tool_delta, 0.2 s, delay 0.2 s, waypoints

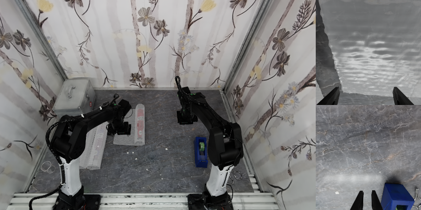R 158 763 497, 3 99 16, 100 -4 5, 14. L -207 845 466, -1 100 -1, 100 1 6, 80. Camera 883, 1 77 63, 100 -1 0

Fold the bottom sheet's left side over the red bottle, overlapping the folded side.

R487495496505496499499 L505501540498503500501
